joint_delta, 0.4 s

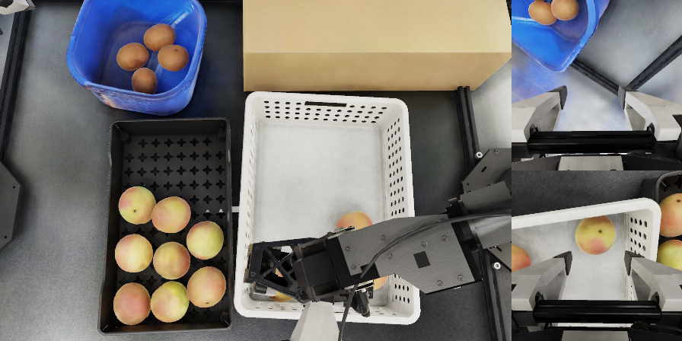R joints 15 10 18 0 53 -65, -110 -64 92, -4 15 -99, 16 98 14, 60. L joints 61 -33 47 1 46 124, 246 324 182, 43 -25 -87, -34 85 -41, 61. Camera -127 -1 691, 28 -3 -96, -1 -100 2

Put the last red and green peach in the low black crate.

R500511497500504500501 L500500500500500500499
